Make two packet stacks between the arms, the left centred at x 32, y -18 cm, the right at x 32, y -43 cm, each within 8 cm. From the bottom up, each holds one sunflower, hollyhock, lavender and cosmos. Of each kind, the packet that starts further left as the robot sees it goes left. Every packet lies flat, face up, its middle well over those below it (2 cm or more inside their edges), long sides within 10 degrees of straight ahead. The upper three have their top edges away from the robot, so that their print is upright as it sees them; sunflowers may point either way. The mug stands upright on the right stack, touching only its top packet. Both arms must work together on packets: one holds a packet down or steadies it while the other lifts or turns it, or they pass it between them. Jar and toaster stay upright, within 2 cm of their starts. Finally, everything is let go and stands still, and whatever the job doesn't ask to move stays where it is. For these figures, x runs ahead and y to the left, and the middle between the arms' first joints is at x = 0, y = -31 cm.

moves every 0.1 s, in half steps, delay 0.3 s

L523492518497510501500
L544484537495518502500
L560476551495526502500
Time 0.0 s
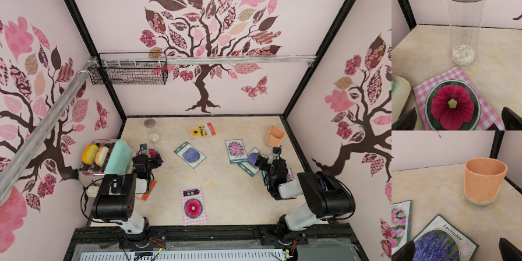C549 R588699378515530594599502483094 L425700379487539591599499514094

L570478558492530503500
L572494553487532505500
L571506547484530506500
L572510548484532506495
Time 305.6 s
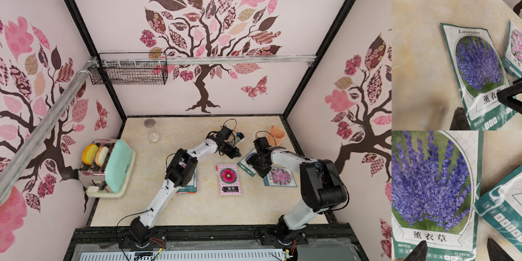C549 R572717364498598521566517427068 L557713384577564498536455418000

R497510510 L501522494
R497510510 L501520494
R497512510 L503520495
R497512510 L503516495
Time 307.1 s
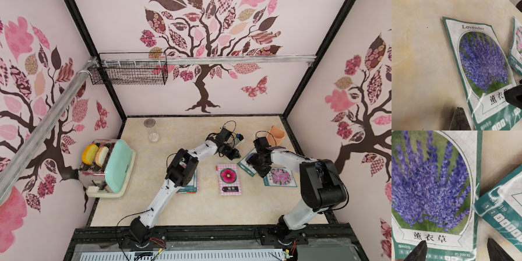C549 R572717364498598520565517426068 L557716384577563498535455418000

R496512509 L496512494
R493508514 L496512494
R490502522 L496512494
R483502530 L496512494
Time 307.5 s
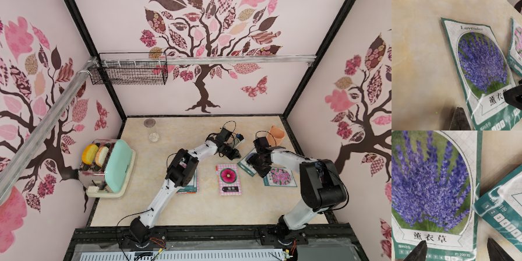C549 R572717364498598520565517426068 L558716384578563498534455418000

R479502534 L496514494
R474502536 L496514494
R469502536505498503500 L495514496
R467500537505498503500 L495516496
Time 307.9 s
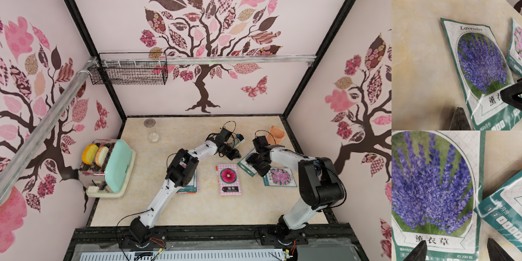C549 R572717365500598519565515425068 L558716384578562498534455418000

R465500536506498505500 L495516496
R469500532506498505500 L495516496
R471500528505498507500 L495516496
R474496523505498507500 L495516496
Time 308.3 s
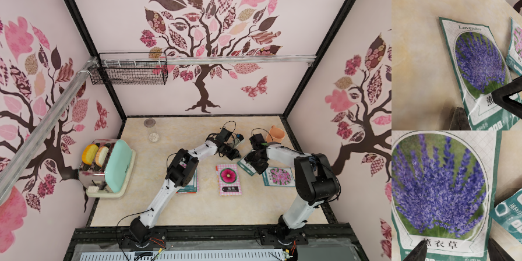C549 R570717369502598518565513425068 L558716384578562498534455418000

R474494521505496507500 L495516496
R475480519515496514500 L495516496
R478468518525496523500 L495516496
R479454516535496533494 L495514496
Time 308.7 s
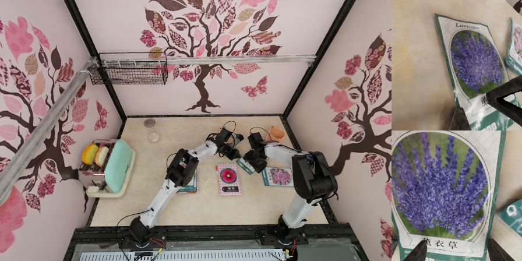C549 R569717370502598518565512425068 L558716384578562498534455418000

R477444516542494538494 L495514496
R477444520537494533494 L495514496
R476444526539492530492 L495512496
R477452525537492529493 L495512496
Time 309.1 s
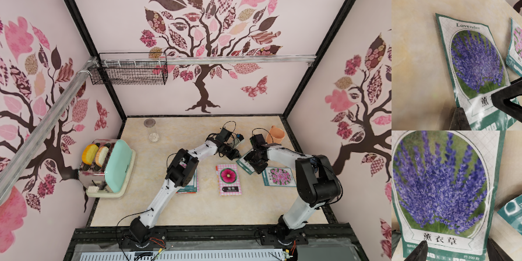C549 R569716369496597524563521425065 L558716384578562498534455417000

R483456516534492527500 L495510496
R482456518530492521500 L495510496
R483452521539492525495 L495508496
R482454518544492532495 L495506496
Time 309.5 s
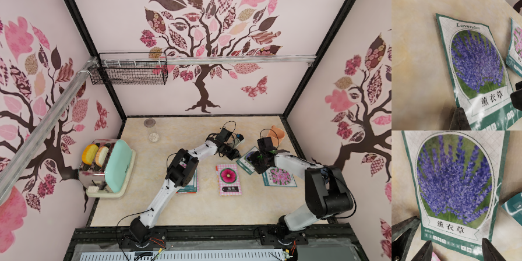C549 R568712369484591537559539429056 L558716384578562498534455417000

R486458515549492537492 L495504496
R482452523554492539494 L495502496
R478450532557490538493 L495500496
R477446533556492536500 L495498496
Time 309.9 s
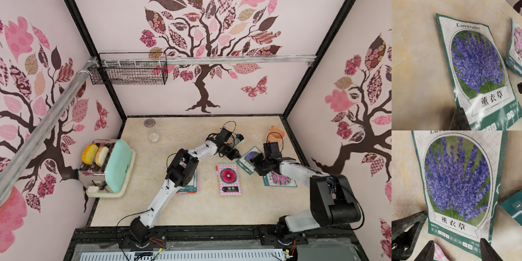C549 R569710368476584548553553434050 L558716384578562498534455417000

R476442535547492527500 L495498496
R476440535538492518500 L495498496
R480444533530492512500 L495498496
R484454524522492509500 L495498496
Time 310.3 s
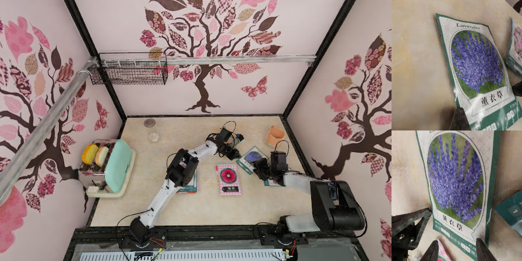C549 R569711367464571560543570443043 L558716384578562498534455417000

R488464516517492506500 L497498496
R488468512515494505500 L497498496
R490470511513494504500 L497496496
R490470511513494504500 L497496496
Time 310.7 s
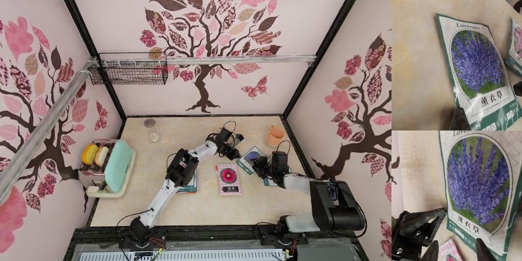C549 R567708370461564566540576450043 L558716384578562498534454418000

R490472511513494504500 L497496496
R489472510513494504500 L497496496
R489472508513494504500 L497498496
R489472508513494504500 L496498498
R489474508512494503500 L496498498
R489472508512494503500 L497498496
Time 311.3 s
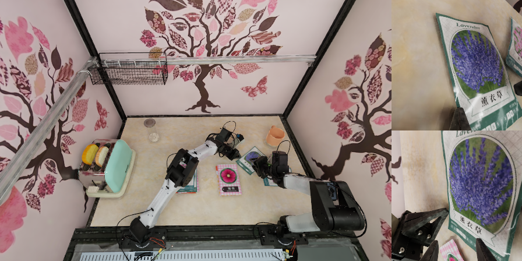C549 R567707371461564566540577450043 L558716383578562498534454418000

R489472508512494503500 L498496499
R489472508512494503500 L498498499
R489472508511494505500
R489472508512494503500
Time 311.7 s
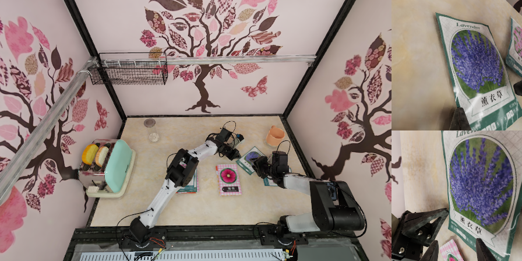C549 R567707371461564566540577450043 L558716383578562497534454418000

R491474509512494503500
R491474509512496503500
R493474510512496503500
R497478492499498497500
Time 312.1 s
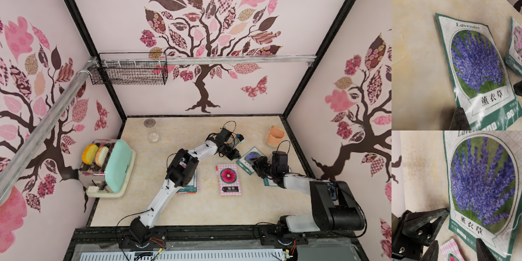C549 R567707371460563566540577451043 L557716383578563497534454418000

R504484473487500489500
R503490461473496483508
R502494463465494476508
R496508462458490473509
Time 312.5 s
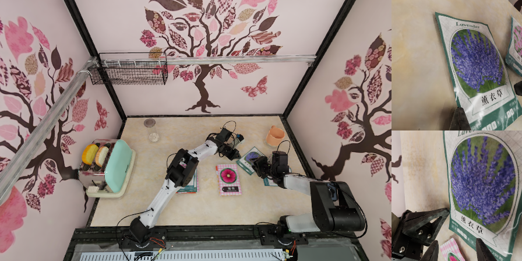C549 R567707370460564565540576449043 L557716383577563497534454418000

R494520457452490470500
R495532460449490469506
R493538463446490470500
R496536471448492470505
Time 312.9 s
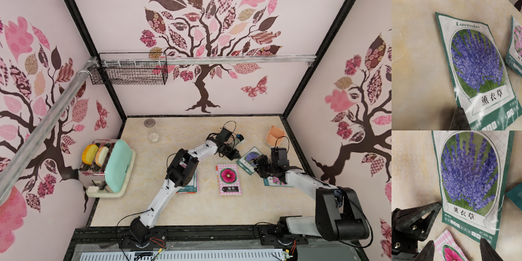C549 R567706366466577554547564439053 L557716383577563497534454418000

R495530478453494473500
R499520479466496479500
R500516482475498483500
R502514486480500486500
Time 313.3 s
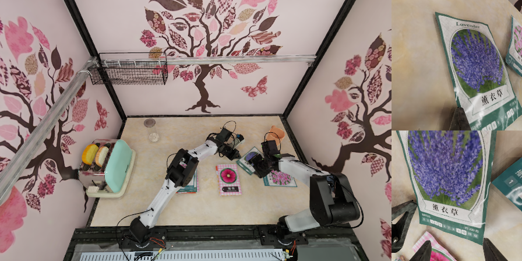C549 R565711364476592532557540428059 L557716383577563497534454418000

R499514493482500487500
R497512496487498489500
R496508498492498494500
R497506496495500496500
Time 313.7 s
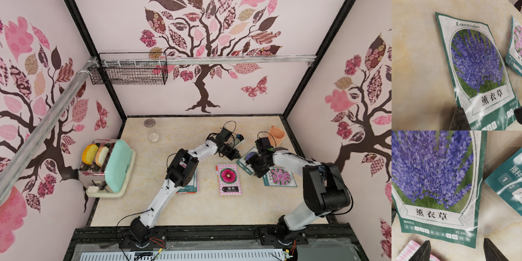C549 R566715362483597519561526425060 L557716383577563497534454418000

R496504498
R496504498
R496504498
R496504498
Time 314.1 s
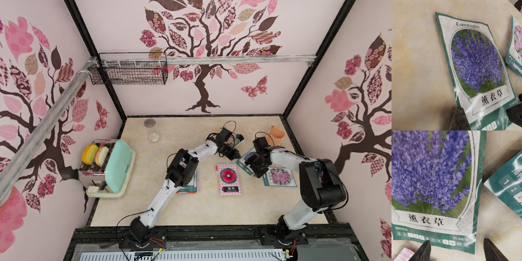C549 R566717362486598516561521424060 L557716383577563497534454418000

R496504498
R496504498
R496504498
R496502498
R496502498
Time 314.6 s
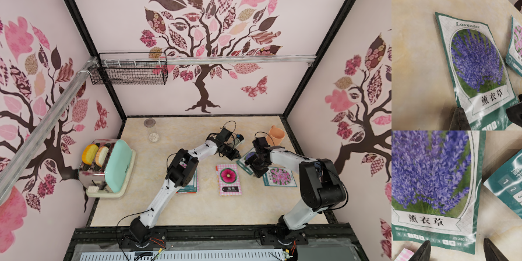C549 R566717362487598516561521424060 L557716383577563497534454418000

R496502498
R496502498
R496502498
R496502498
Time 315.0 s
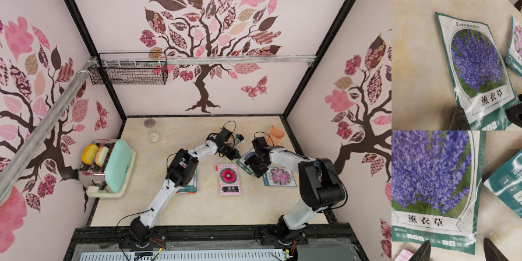C549 R566717362488598516562520424060 L557716383577563497534454418000

R496502498
R487504500 L500500500
R478506500496500500500 L500502500
R475506510 L500506500
R475506515 L498510499
R479504516 L498510499
R480504519 L498510499
R480502519 L498510499
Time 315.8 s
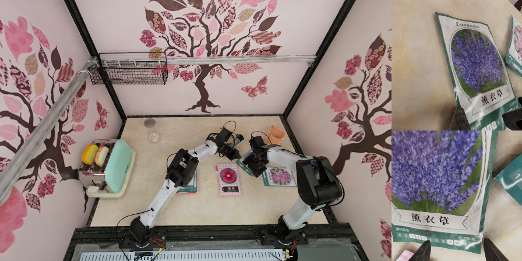C549 R564717363490599514562517424060 L557716383577563497534454418000

R478500523505500504500 L498510499
R478496523507500508500 L498510499
R478492523507500508500 L498510499
R481480522519498516500 L499510497
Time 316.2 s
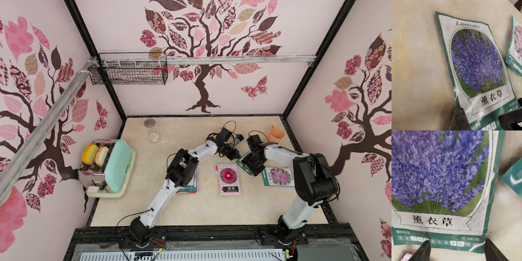C549 R563717363492599511562513423060 L557716383577563497534454418000

R481466522528498525500 L497510496
R481452522540498532494 L497510496
R481444522546498538494 L497510496
R485444526540498532500 L497510496
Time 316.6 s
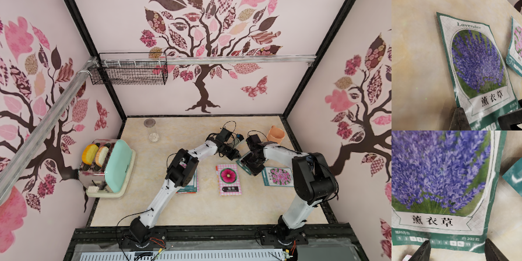C549 R563717364492599511561514422060 L558716383578563498534454418000

R491440533543498530500 L495510496
R492444534542496527500 L496510494
R497450521540496524500 L496508494
R498456519532496517500 L496508494
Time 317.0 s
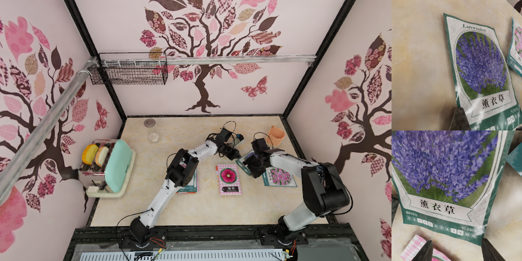C549 R560714363479595524558532425055 L558716384578562498534455418000

R499456521539498521494 L496506494
R499456520545498526494 L496504494
R503458517551498531491 L496502494
R499452524557498534494 L496500494
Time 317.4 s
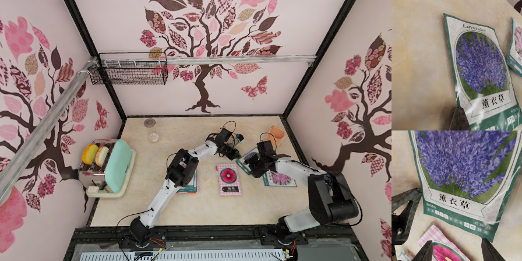C549 R559710364469588536554547430054 L558716384578562498534455418000

R496450531559498535500 L496498494
R492448534558498532500 L496494494
R492444536549498523500 L497494496
R493440537540498515500 L497494496
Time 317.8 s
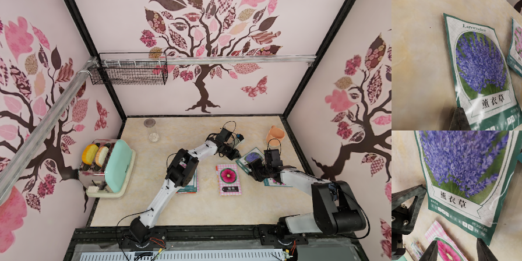C549 R560711362459577548545564438044 L558716384578562498534455418000

R498444532531498510500 L497494496
R502456523523500507500 L497494496
R504464515518500504500 L497494496
R505470513516500503500 L497494496
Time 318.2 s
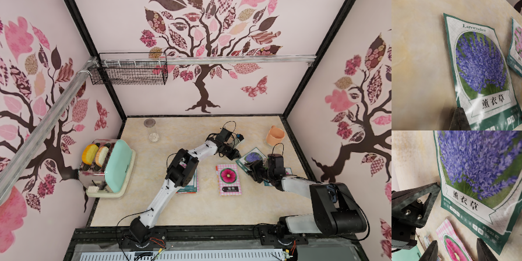C549 R559709364451565558539576448044 L558716384578562498534455418000

R504472511514500502500 L497494496
R506472510514500502500 L497494496
R506474510513500502500 L497494496
R506474510513500502500 L497494496
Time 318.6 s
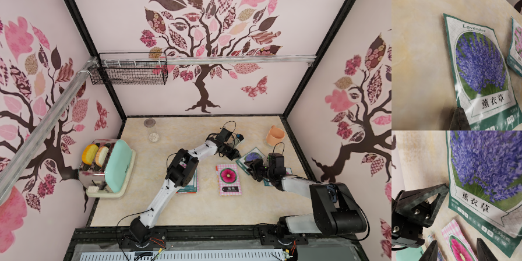C549 R559707365450562560538578450044 L558716383578562498534454418000

R506474510513500502500 L499494497
R506474510513500502500 L499494497
R506474510513500502500 L501494498
R506474510513502502500 L502494501
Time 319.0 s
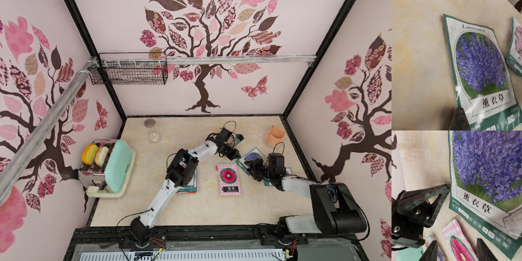C549 R559707365450562560538578450044 L557716383578563497535454418000

R506474510513502502500 L502494501
R505476509513500502500 L502494501
R505476509513500502500 L502494501
R504478506511500501500 L502494501
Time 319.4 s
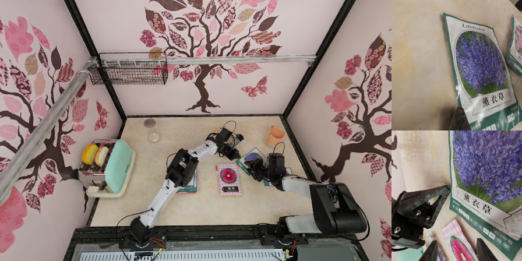C549 R559707365450562560537579451044 L557716383577564497535454419000

R504478506511500501500 L502494501
R504478506511500501500 L502494501
R504478506511500501500 L502494501
R504480506511500501500 L502494501
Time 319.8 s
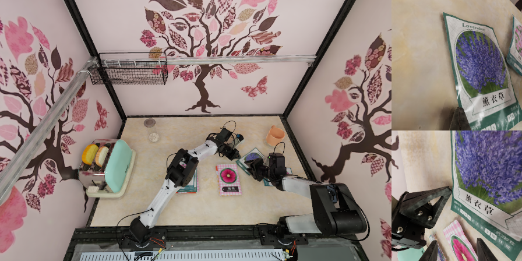C549 R559707366450561561537579451044 L557716383577564497535454419000

R504478506511500501500 L502494501
R504482506509500500500 L502494501
R503486504507500499500 L502494501
R503488504507500499500 L502494501
R503488504506500501500 L502494501
R503488504506500501500 L502496501
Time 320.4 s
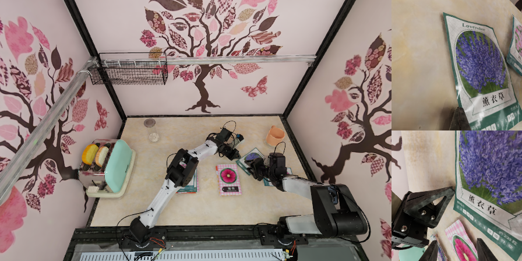C549 R559706366449560562537580452044 L557716383577564497535454419000

R503488504506500501500 L502494501
R503488504507500499500 L502496501
R503488504507500499500 L502496501
R503490504506500501500 L502494501
R503492504 L502494501
R501492503 L502496501
R501494503 L502494501
R502494501 L502494501
R502494501 L502496501
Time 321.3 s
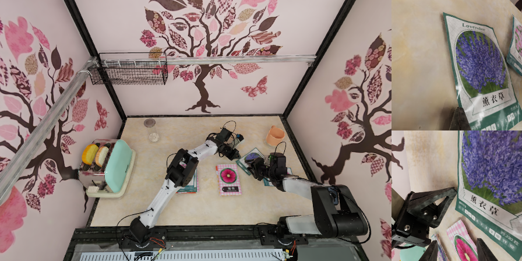C549 R559705366449559563536581453044 L557716383577564497535454419000

R502494501 L502494501
R502494501 L502496501
R502494501 L502494501
R522482506504502497500 L502486501
R540470513504504497500 L502476501
R558464517503504495500 L501472503
R563462521501502494500 L502466505
R562472519499500493500 L504462506504502495500
R563484512496498494500 L505458509505502494500
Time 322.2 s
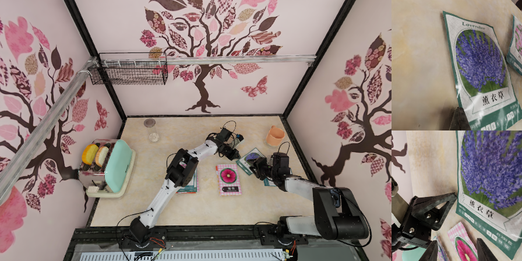C549 R564703367451559565535581453044 L557716382576564496536453419000

R562502510495498496500 L507456512506502492500
R561514512495498496500 L509454513509502491500
R553524510495498496500 L513454515510502489500
R543524512497496496500 L514454518512502488500
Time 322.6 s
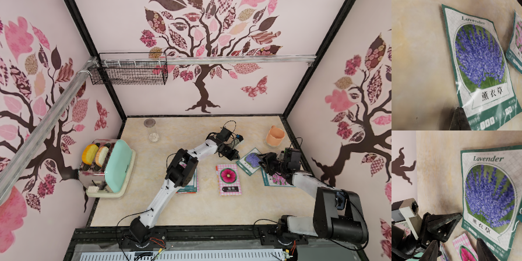C549 R576698372456559568534581453044 L555716381575566495537452421000

R536516513500496496500 L513452519512502488500
R529514514 L513452519512502488500
R523510513 L514452518512502488500
R518508513502496496500 L516452519513502486500
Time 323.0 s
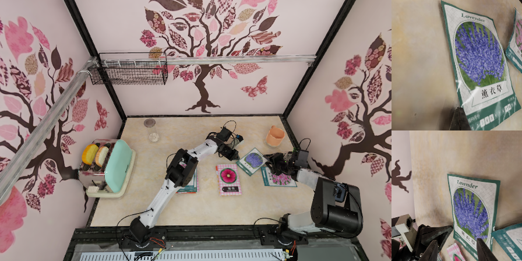C549 R586702373459561568534579449044 L555716381574567494538451421000

R515504514 L515452520513502486500
R515502516 L515452520513502486500
R516502517 L515450520513502486500
R517504515 L516450519513502486500
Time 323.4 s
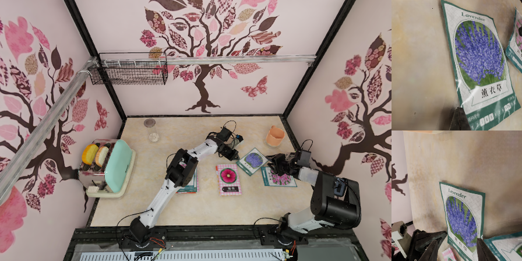C549 R589705373460562567535578448044 L555716381574567493538451422000

R513500515504498497500 L516450519513502486500
R507496512 L516450519513502486500
R503494512 L515448520513502486500
R503494512 L515448520513502486500
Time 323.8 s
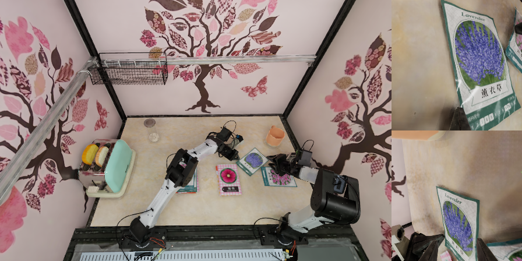C549 R591707374460563567535578448044 L555716381574567493538451422000

R503494512 L516450519513502486500
R504494511 L516450517513502486500
R502494510 L516450517513502486500
R502494510 L516450517513502486500
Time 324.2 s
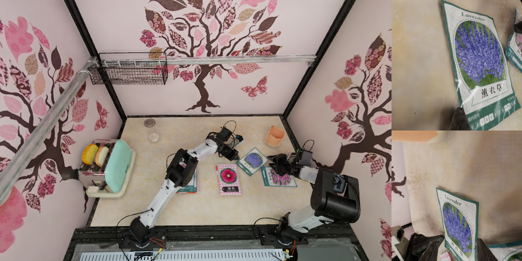C549 R592707374460563567535578448044 L555716381574567493538451421000

R502494510 L516450517513502486500
R504494511 L516452517512502488500
R504494511 L515456516512502488500
R502496510 L514466513509502491500
R501500507 L509478509506502492500
R501500507 L508484506505502494500
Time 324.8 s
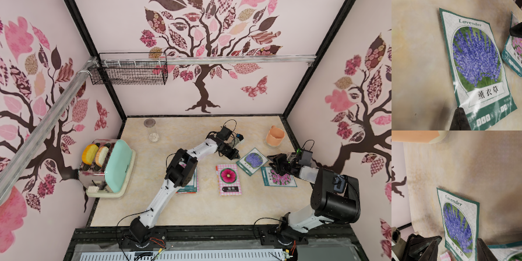C549 R592706374460562567535578449044 L556714381575566495537452420000

R501500507 L507488503504502495500
R501498507 L507488503504502495500
R501498507 L506488505504502495500
R501498507 L506488505504502495500
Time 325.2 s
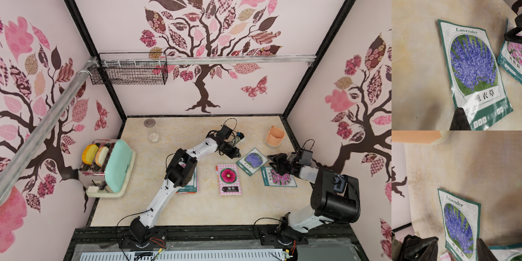C549 R592706375460562567536578449044 L556711382576565496536453420000

R501498507 L506488505504502495500
R501498507 L506488505504502495500
R500498504 L506488505504502495500
L506488505504502495500
L505492503
L504494502
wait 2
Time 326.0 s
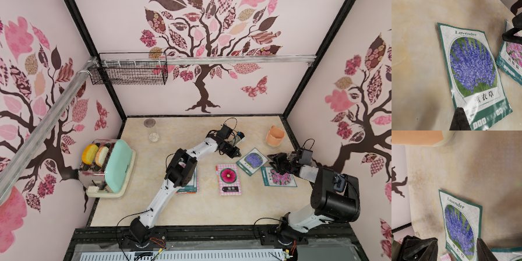C549 R592706375460562568536578449044 L557710383576564497536454419000

hold
L502490481497494505500
L501482465494488513500
L498488448490478522500
L498500435488472530500
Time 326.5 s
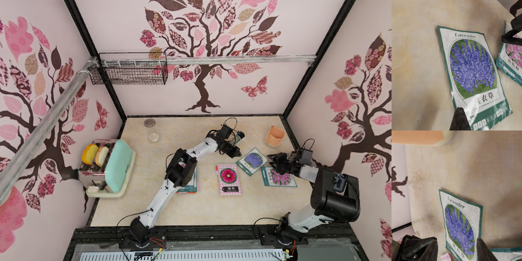C549 R592706375460562568536578450044 L557710383577564497535454418000

L493526437484470532500
L485548448484468532500
L475554473487472527500
L472558489489476523500
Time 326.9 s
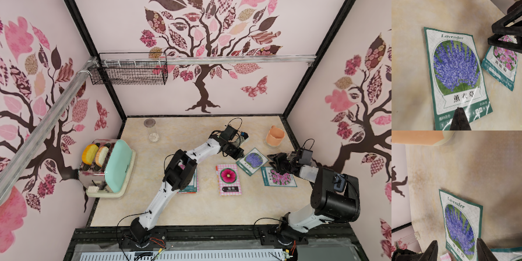C549 R592706375460562568536578450044 L559704375573568501542456420000

L473552500491480518500
L477548502493486514500
L480552499494490513500
L482546500495492511500
